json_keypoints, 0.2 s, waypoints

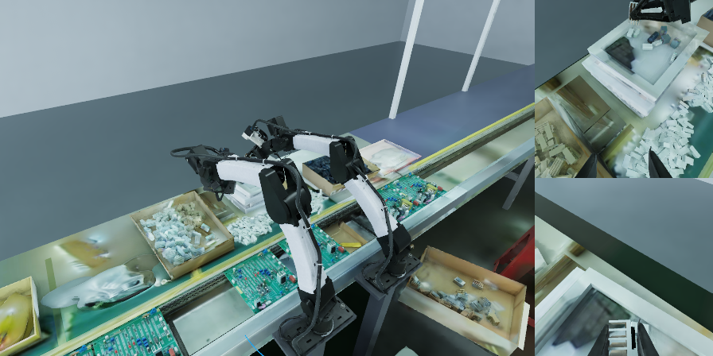R 663 -45 158, 72 44 -53, 57 -82 9, 21. L 498 155 187, 53 -52 -67, -70 -72 0, 42. Camera -310 550 824, 67 -48 -56, -58 -82 0
{"right": {"points": [576.1, -97.8, 222.3, 651.0, -27.9, 156.5, 674.5, -61.9, 160.1]}, "left": {"points": [434.1, 217.1, 267.0, 476.6, 132.8, 186.8, 519.7, 177.2, 186.8]}}

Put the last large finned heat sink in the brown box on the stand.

{"right": {"points": [537.9, -119.2, 251.6, 608.9, -57.1, 175.4, 628.9, -86.2, 178.5]}, "left": {"points": [434.1, 217.1, 267.2, 476.8, 133.0, 187.0, 519.5, 176.9, 187.0]}}
